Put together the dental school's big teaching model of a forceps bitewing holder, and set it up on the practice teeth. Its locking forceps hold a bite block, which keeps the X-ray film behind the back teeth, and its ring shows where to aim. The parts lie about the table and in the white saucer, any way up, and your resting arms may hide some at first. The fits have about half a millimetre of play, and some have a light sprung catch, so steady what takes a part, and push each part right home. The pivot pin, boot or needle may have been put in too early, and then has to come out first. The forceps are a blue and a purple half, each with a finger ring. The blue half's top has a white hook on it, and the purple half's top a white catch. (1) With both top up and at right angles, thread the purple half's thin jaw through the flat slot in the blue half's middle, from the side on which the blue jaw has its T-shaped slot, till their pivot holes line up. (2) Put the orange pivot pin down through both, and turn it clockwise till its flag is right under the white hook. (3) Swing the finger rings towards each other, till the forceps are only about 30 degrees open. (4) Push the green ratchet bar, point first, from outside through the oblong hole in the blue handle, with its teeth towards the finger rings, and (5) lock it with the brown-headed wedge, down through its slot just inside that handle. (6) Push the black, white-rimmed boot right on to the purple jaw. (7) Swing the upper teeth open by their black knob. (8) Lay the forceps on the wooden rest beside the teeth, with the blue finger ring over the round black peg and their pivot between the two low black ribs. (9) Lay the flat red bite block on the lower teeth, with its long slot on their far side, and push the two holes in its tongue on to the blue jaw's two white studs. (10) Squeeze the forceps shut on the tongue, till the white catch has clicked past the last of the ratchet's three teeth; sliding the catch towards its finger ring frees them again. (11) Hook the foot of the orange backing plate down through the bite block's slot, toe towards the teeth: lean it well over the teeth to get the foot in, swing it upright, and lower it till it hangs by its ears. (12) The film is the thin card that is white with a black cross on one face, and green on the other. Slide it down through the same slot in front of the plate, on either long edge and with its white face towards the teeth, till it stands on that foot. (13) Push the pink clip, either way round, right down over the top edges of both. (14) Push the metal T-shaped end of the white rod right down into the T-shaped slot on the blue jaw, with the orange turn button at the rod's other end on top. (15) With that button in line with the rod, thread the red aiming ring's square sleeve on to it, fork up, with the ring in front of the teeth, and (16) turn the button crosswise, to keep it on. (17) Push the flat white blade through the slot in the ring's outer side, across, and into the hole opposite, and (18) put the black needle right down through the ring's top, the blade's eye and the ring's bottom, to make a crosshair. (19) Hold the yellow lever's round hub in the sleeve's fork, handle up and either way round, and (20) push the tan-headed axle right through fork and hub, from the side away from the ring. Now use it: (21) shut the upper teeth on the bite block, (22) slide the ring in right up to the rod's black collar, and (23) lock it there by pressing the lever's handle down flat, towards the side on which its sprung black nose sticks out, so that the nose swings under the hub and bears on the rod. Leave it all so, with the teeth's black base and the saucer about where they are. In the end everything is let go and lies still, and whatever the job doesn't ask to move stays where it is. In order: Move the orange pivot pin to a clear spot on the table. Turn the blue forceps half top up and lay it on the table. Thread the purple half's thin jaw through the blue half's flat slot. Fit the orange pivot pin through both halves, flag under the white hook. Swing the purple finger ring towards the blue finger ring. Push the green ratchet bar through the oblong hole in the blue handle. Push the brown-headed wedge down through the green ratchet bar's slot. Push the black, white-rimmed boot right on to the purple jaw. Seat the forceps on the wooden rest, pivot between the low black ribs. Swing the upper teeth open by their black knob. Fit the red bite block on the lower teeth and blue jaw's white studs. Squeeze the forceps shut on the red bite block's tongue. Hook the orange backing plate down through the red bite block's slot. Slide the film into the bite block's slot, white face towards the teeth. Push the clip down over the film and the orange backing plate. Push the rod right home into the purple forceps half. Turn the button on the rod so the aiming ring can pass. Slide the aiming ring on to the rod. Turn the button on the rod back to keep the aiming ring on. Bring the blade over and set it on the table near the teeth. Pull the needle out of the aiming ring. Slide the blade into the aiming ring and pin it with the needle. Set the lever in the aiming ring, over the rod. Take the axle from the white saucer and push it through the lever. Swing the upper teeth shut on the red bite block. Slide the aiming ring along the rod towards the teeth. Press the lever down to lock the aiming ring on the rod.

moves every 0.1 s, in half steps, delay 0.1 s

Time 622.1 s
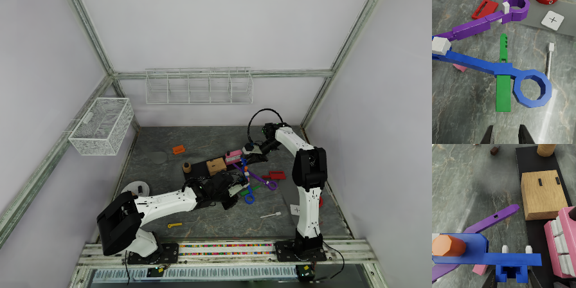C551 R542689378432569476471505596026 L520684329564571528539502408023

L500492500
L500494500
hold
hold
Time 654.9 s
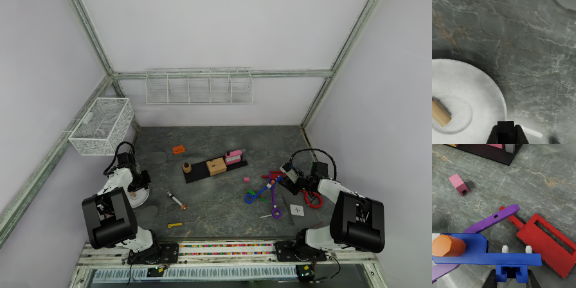C551 R587702355445570546568506573026 L411699345498596529591489540015

L496508502
L496508502
L514508500497490501490
L533508497496480502490
L548508492496468502490
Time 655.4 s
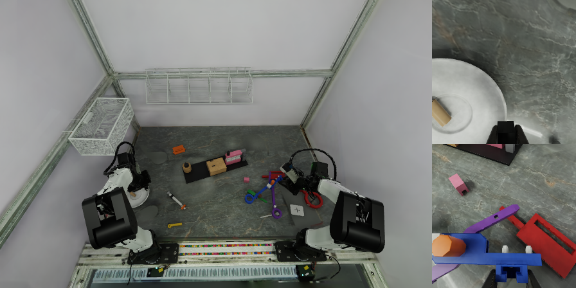C551 R587702355445570546568506573026 L413699346498596529590489542015

L551508487495460504490
L555504485497460505490
L562504485496466507490
L568506482494472506490
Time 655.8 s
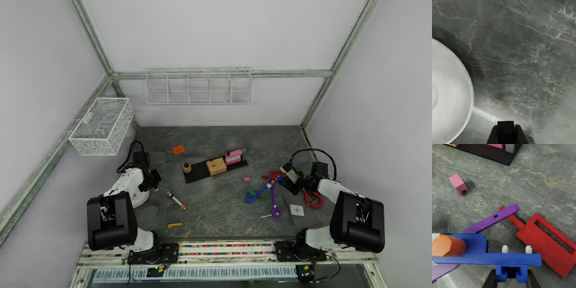C551 R587702355445570546568506573026 L425699346496596527586490550015

L545508481494476506490
L542508482494474506490
L549508484496470507490
L565506484495470508490
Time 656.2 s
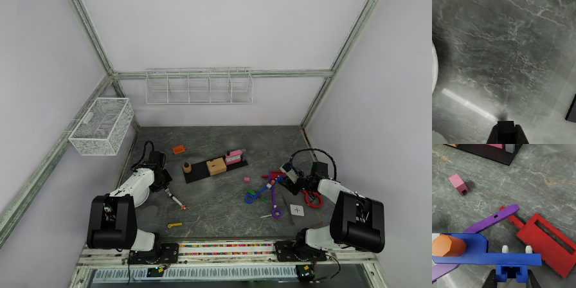C551 R587702355445570546568506573026 L438699344493597525582491557015

L544506488497476508490
L538506493497474508490
L541506495496472509490
L563506495496474509490
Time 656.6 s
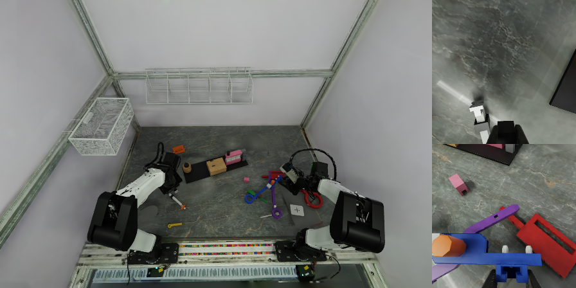C551 R587702355445570546568506573026 L449699343491597523577493563015

L545506496496478509490
L539506494496476509490
L542506494495474511490
L559508493495474511490
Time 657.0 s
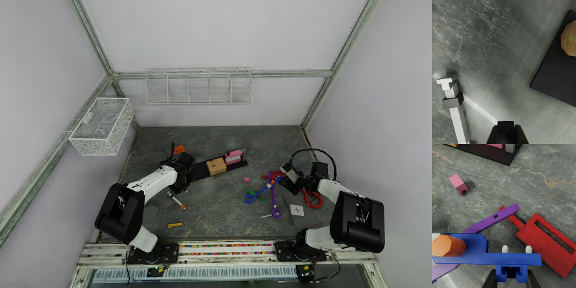C551 R587702355445570546568506573026 L461699343489597521573494568015

L541508491496480509490
L536508492497478512490
L540508493496478514490
L560510496496480514490
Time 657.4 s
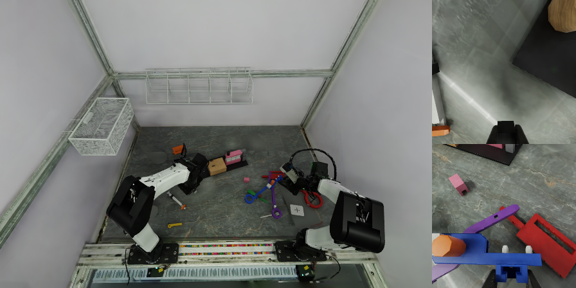C551 R587702355445570546568506573026 L473699342487597519569495572015

L543510492497484512490
L536512492497482512490
L539512492496480514490
L557514496496482514490
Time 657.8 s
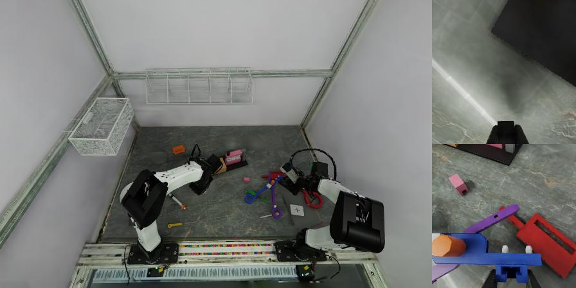C551 R587702355445570546568506573026 L485700342486598517565496576015

L540514493496486514490
L537518490496484514490
L539518492496482514490
L553522496496482514490
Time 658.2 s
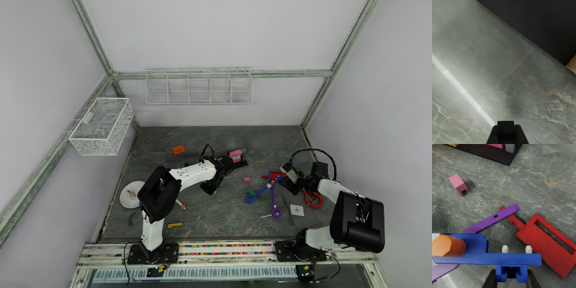C551 R587702355445570546568506573026 L496701342485598515562497578015

L540522490496486514490
L526528488496488514490
L513532491496488514490
L513536494496488514490
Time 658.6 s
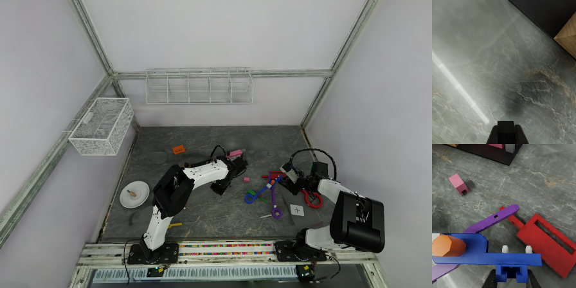C551 R587702355445570546568506573026 L507703343484598514557498582015

L512536493496490514490
L506532490497492512490
L501526491497494512490
L493526493497496512490
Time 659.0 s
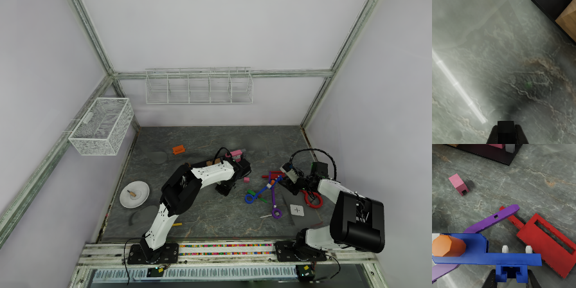C551 R587702355445570546568506573026 L511706342483598513555498584015

L491528496497498512490
L486532496497498512490
L483532496497500512490
L483532494498500511490
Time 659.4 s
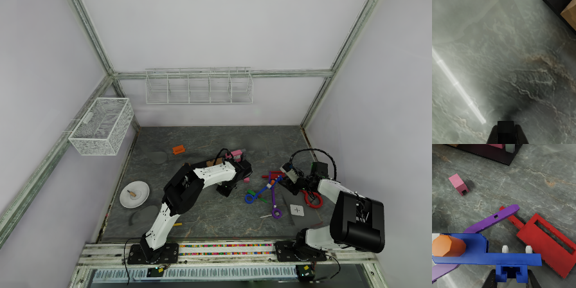C551 R587702355445570546568506573026 L512708342482597513554499584015

L483528494498500511490
L481526493498500511490
L481524493497500512490
L479524491497500512490
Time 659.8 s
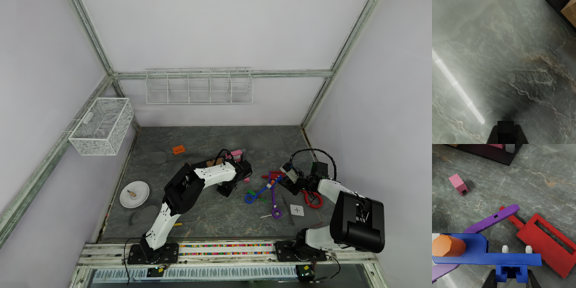C551 R587702355445570546568506573026 L512709343482598513554499584015

L479524491497500512490
L479524491497500512490
L481522493497500512490
L486514496499500509490
L488508497500498507490
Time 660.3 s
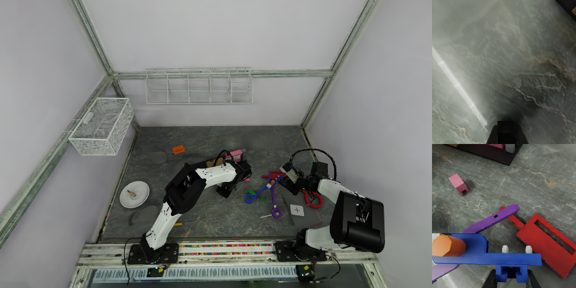C551 R587702355445570546568506573026 L511711342480597513555501584015

L488508497498498506490
L489508498498498506490
L489508498
L489508498
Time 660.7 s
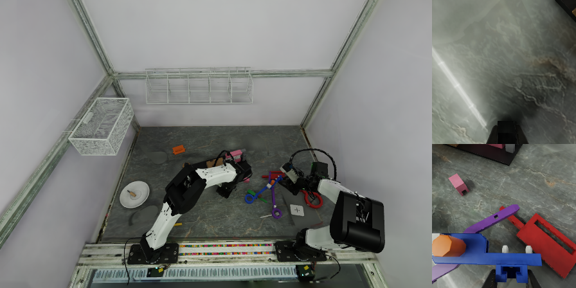C551 R587702355445570546568506573026 L511711342480597513554500584015

L489508498
L489508498
L489508498
L489508498
L489508498
L489508498
L492508497
L491508496
L491508499497502505514
L489508498497500505513
L492506497497502505510
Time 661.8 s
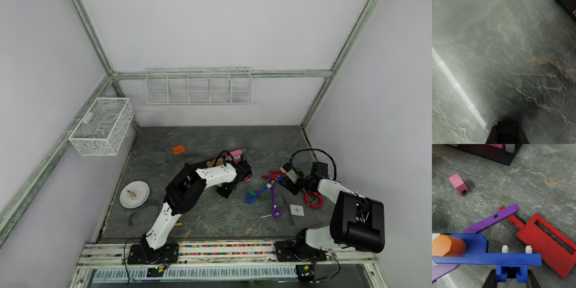C551 R587702355445570546568506573026 L511712341477597512554502584026

L500500500500500500500
hold
hold
hold
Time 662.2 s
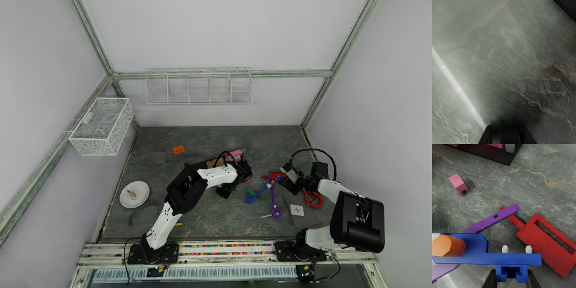C551 R587702355445570546568506573026 L510712342476596513554502584026

hold
L505486492
L507472485495498497500
L515460488495498492500
L524446496499498487500
L531450503503500485500
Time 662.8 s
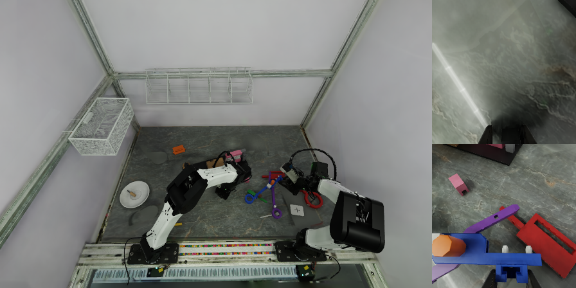C551 R587702355445570546568506573026 L509710340473596510554506584026

L532454506505500484500
L527460506504500486500
L527462506504500486500
L527462506504500486500
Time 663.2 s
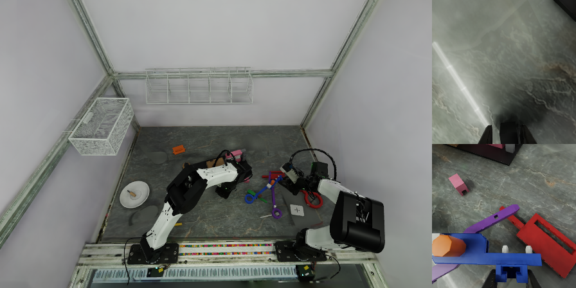C551 R587702355445570546568506573026 L510709340474596510553506584026

L527464506505500484500
L524468503506500487500
L519472503505500489500
L516474505505500492500
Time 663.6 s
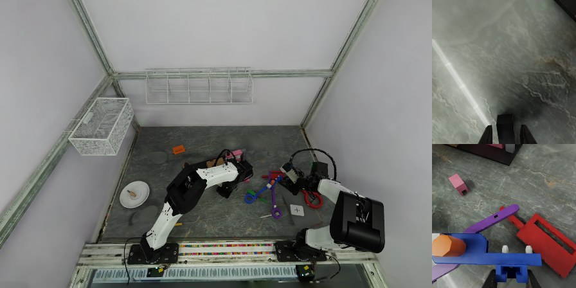C551 R587702355445570546568506573026 L512707340477597510554504584026

L510480506504500493500
L502490504
hold
L497504501
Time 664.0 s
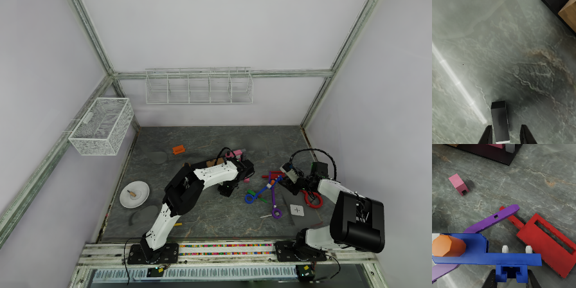C551 R587702355445570546568506573026 L513704341480597512554500584026

L497506501
L497504501
L497504501
L497504501
L497504501
L497504501
L498504499
L498504499
L504502505504512498500
L509500513510522495500
L514496519514532493500
L520486527521538490500
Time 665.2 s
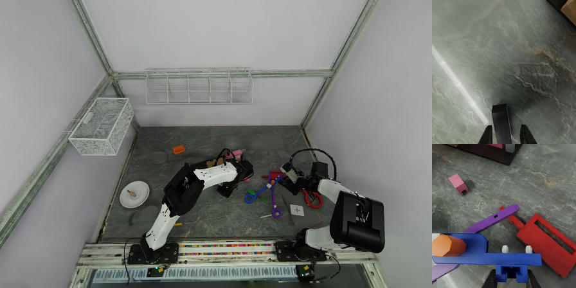C551 R587702355445570546568506573026 L512706340482597514559499581026

L518480524524544489512
L511482516524548489512
L510482514523544491507
L517482518522540492500
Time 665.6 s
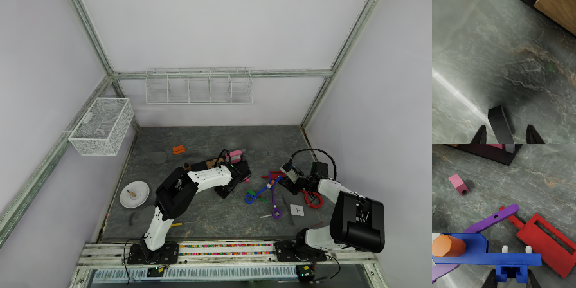C551 R587702355445570546568506573026 L510705340490597523573491567038

L522484521522536492500
L519486519520534494500
L514484516522540492500
L514480516525546490500
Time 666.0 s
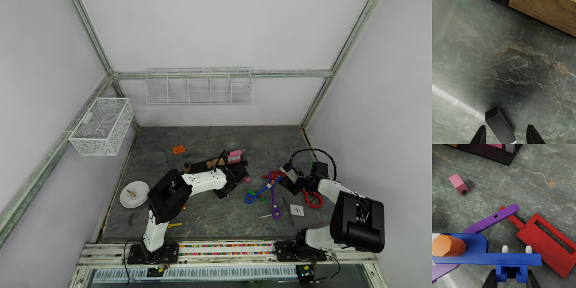C551 R587702355445570546568506573026 L509705340497595530583486554038

L515478517526552488500
L519476519530554486500
L522476521529558485500
L523476520529558485500
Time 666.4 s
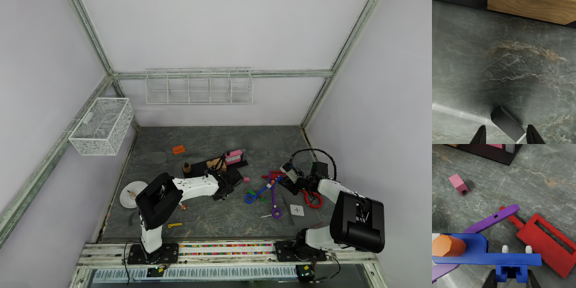C551 R587702355445570546568506573026 L506705339509592538593479530038

L525474523528558482500
L526474522528558482500
L528474520528560482500
L529472518529560481500
